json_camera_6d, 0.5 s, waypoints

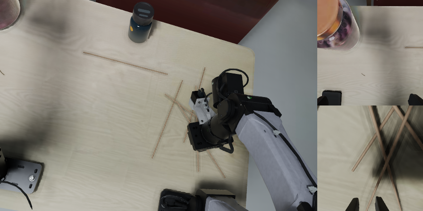R 106 97 696, -23 36 91, 95 -14 29, 20. L -317 -209 425, -12 -14 98, 96 23 16, 92. Camera 702, 22 -32 -92
{"right": {"position": [0.106, 0.097, 0.696], "rotation": [-0.231, -0.923, 0.307, 0.946, -0.139, 0.294], "gripper": 0.020}, "left": {"position": [-0.317, -0.209, 0.425], "rotation": [0.247, -0.963, -0.111, 0.961, 0.229, 0.156], "gripper": 0.092}}

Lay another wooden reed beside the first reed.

{"right": {"position": [0.116, 0.123, 0.698], "rotation": [0.021, -0.940, 0.339, 0.975, 0.095, 0.202], "gripper": 0.021}, "left": {"position": [-0.317, -0.209, 0.425], "rotation": [0.247, -0.963, -0.111, 0.961, 0.229, 0.156], "gripper": 0.092}}
